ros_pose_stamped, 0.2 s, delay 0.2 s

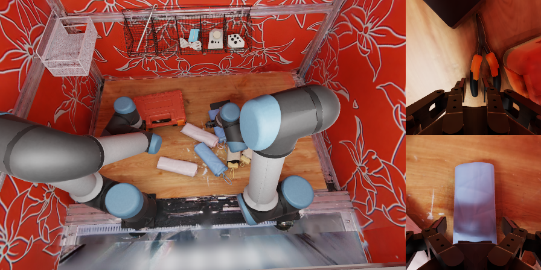R 403 -70 30, 36 8 -93, 21 -98 0, 85. L 339 314 28, 0 0 -100, 96 -27 0, 24. Camera -188 29 1033, 47 -1 -88, -5 -100 -1
right_pose: {position: {x: 0.4028, y: -0.0697, z: 0.0304}, orientation: {x: -0.977, y: -0.102, z: -0.186, w: 0.021}}
right_gripper: {position: 0.0849}
left_pose: {position: {x: 0.3389, y: 0.3141, z: 0.0285}, orientation: {x: -0.798, y: -0.603, z: 0.001, w: 0.000}}
left_gripper: {position: 0.0243}

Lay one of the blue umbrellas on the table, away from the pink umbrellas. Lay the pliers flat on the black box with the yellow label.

right_pose: {position: {x: 0.4074, y: -0.0690, z: 0.0247}, orientation: {x: -0.977, y: -0.105, z: -0.186, w: 0.021}}
right_gripper: {position: 0.0408}
left_pose: {position: {x: 0.3382, y: 0.3144, z: 0.0236}, orientation: {x: -0.798, y: -0.603, z: 0.002, w: 0.001}}
left_gripper: {position: 0.0156}
